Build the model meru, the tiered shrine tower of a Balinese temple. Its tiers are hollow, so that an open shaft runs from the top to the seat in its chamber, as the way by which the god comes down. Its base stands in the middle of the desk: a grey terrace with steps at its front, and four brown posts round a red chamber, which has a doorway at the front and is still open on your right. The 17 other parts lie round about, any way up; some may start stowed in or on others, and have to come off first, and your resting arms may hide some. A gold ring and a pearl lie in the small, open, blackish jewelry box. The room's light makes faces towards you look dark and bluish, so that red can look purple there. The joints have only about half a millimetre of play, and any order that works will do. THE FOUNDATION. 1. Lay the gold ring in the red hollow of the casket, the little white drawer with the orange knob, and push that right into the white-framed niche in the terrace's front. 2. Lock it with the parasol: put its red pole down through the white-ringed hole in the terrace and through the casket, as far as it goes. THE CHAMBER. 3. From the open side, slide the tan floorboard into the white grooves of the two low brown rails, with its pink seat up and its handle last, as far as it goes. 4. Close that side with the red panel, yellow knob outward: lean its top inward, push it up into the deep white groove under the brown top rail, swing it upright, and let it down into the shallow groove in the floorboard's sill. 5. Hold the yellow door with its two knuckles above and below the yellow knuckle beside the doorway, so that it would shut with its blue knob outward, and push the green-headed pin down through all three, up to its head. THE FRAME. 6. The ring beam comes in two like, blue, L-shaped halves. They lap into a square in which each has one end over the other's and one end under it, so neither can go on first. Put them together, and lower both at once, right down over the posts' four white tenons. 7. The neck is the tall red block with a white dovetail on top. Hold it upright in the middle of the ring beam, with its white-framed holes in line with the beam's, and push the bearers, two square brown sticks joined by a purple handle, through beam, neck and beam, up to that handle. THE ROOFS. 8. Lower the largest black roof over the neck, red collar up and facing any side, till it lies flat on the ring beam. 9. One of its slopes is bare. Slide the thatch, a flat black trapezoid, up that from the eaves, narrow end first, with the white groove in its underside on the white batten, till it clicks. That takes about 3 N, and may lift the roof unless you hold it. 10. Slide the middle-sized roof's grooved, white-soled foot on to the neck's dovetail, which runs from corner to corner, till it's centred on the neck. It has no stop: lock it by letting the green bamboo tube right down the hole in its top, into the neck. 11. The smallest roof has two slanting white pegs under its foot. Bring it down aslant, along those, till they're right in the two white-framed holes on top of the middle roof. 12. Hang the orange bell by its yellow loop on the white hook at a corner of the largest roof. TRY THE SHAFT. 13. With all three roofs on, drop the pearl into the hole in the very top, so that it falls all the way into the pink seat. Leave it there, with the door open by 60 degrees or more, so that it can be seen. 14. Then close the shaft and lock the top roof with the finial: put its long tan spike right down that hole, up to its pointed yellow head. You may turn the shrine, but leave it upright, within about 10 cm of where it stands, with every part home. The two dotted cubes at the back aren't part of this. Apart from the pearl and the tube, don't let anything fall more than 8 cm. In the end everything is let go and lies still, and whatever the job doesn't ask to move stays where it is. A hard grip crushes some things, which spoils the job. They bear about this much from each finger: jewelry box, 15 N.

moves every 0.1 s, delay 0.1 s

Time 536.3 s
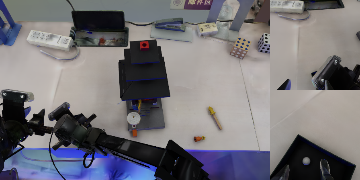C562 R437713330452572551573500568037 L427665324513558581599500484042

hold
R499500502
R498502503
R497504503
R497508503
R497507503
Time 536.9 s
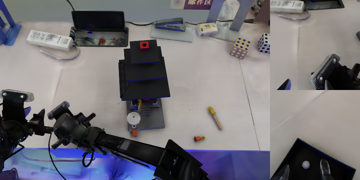C562 R436713332452571552574500568037 L427665324513558581599500484042

R497506503
R499505502500500500471
R500504500500500500471
R500503500500500500484
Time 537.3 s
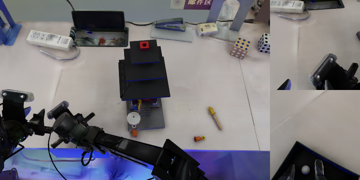C562 R435714332452571552574500568009 L427665324513558581599500484042

R500503500
R500503500
R500502500
R500502500
R500502500
R500502500
R500502500
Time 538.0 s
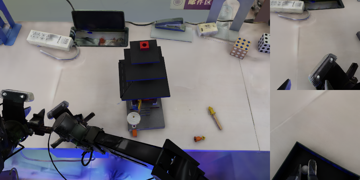C562 R435714332452571552574501568009 L427665324513558581599500484042

R501502500
R501502500
R501502499
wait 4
L502494501498497499500
L504488503495495497500
L508494514492489495500
L511505523489485493500
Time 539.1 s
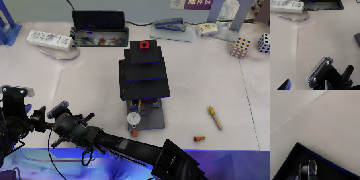C562 R435714333452570552574501568009 L430661327511561579599496489042

L515513527490483494500
L517512527492483495500
L513508521495486497500
L515508519497486498500
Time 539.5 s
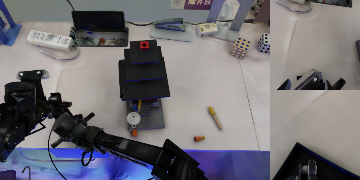C562 R435714333452570552574501568009 L438667336503571571599490507042

L520510520498486499500
L523513521498486499500
L523512519500486499500
L525510517502486499500
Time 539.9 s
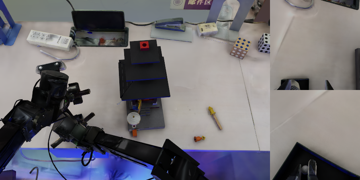C562 R435714333452570552574501568009 L447672344493573568597489522042

L526511515503487500500
L526512513504487501500
L527512511505488501500
L527511510506488501500
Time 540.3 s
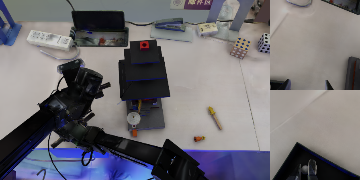C562 R435714333452570552574501568009 L460678349484572568594489534042

R501493500 L528511507507489501500
R500493500 L514506504505492501500
R499494500 L502500502503496501500
R498494501 L495495502503497501500
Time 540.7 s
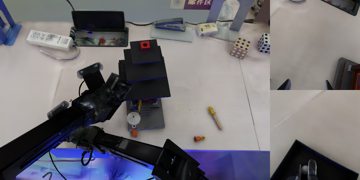C562 R436714332453572551574500568009 L468682350479569569591487540042

R497494501 L495496501502498501500
R497494501 L496497501
R497494501 L496497501
R498494502 L496497501
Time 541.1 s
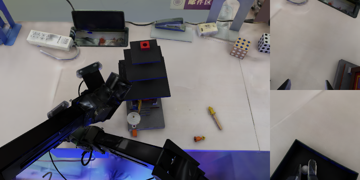C562 R436714332453572551574500568009 L468681350478568570591487541042

R498495502 L497498500
R497495501 L498499500
R497495501
R498495501
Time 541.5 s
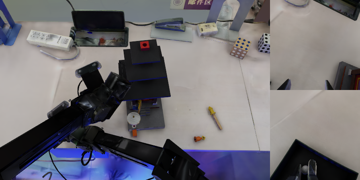C562 R436714332453572551574500568009 L467681350478568570590487541042

R498496501
R498496501
R498496501
R498497501
R499498501
hold
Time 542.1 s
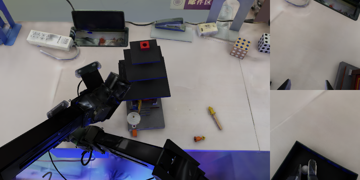C562 R436714332453571551574500568009 L467681350477568570590487541042

L489496500
L479492500
L485492501
L490494501
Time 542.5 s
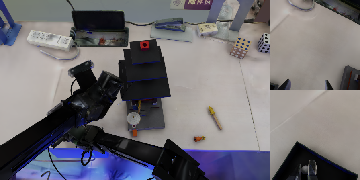C562 R435714332452571551574500568009 L460678351475567570589487543042

L490496500
L487494500
L492496500
L495498500
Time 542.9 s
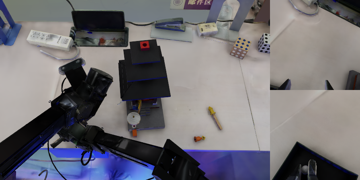C562 R435714332452571551574500568009 L456676351476567570589488543042

L496498500
L496497501
L497498501
L496498500
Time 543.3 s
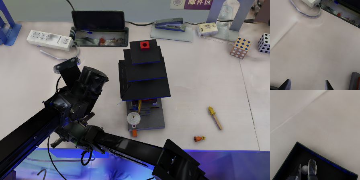C562 R435714332452571551574500568009 L453675351476567570590488543042

L496498500
L499498500
hold
L503501500
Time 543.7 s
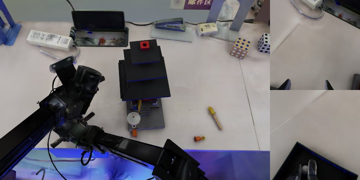C562 R435714332452571551574500568009 L451674351476567570590488543042

L503501500
L503501500
L502500501
hold
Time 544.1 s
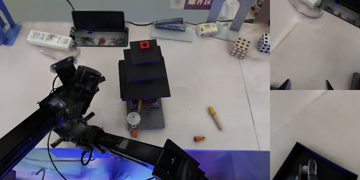C562 R435714332452571551574500568009 L452674351477568570590487542042

hold
hold
L511495498501498500500
L521491496502497500500
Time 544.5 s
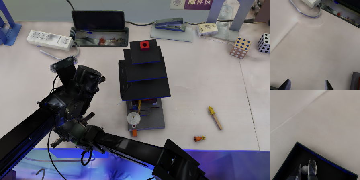C562 R435714332452571551574500568009 L453673351477567570590487542042

L529500498503495501500
L530511501503493502500
L529516502504493502500
L529515501505494501500
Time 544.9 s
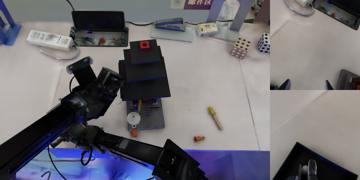C562 R435714332452571551574500568009 L466676351474565572588486545042

L529514501507494500500
L535516500506496499500
L540516498507498497500
L536514497509497498500
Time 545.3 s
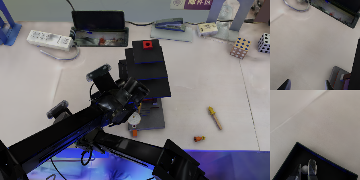C562 R435714332452571551574500568009 L477682351469559575586483549042

L520510498506497499500
L515513496499501497500
L514516496494504496500
L514516495494505497500
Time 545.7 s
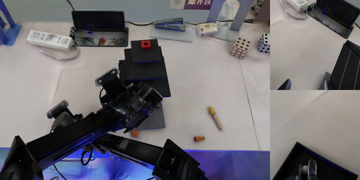C562 R435714332452571551574500568009 L479680352462549578582480553042

L514516495494505497500
L514517496494505496500
L514517496494505496500
L514516496494505496500
L514516495494505497500
L514516495494505497500
L514516496494505496500
L514516496494505497500
L514516495494505497500
L500500500500500500500
hold
L501502500
L501502499
L500501499498503505500
L498501498497505509500
L495501497494506512500
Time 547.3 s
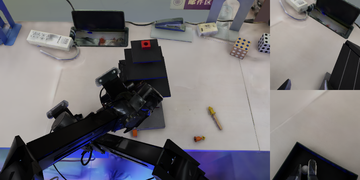C562 R435714332452571551574500568009 L479679352462549579584483551042

L492501497492506513500
L491502495489506513500
L491502494488506512500
L490502493486505510500
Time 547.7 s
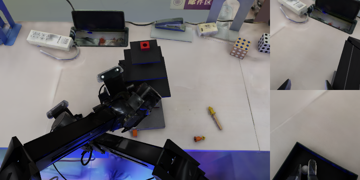C562 R435714332452571551574500568009 L476679351461551577589500545042

L489502493486504509500
L488501492487503508500
L488501491487502508500
L489501490487501508500
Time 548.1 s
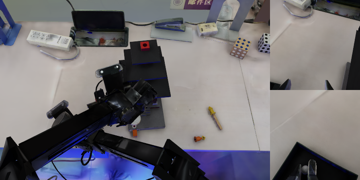C562 R435714332452571551574500568009 L473679349460559570590514541042

L489502489487500507500
L488503488487499507500
L488502489488499506500
L481500490488499504500
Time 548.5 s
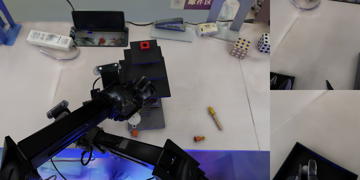C562 R435714332452571551574500568009 L470678346455566560589526538042

L475498490487499502500
L467492492487499498500
L464487493488499495500
L467488494490500495500
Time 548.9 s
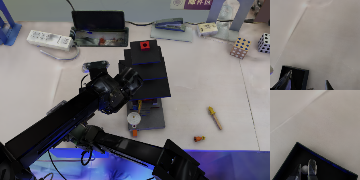C562 R435714332452571551574500568009 L459676344457576549589527536042

L469489494492501495500
L468489494493501494500
L469488495494500494500
L468491494494502492500
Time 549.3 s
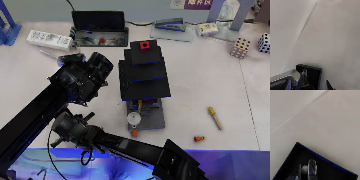C562 R435714332452571551574500568009 L446671343464582543591522535042

L467493493494504490500
L470493494496505491500
L472494494498508490500
L470495492500510488500
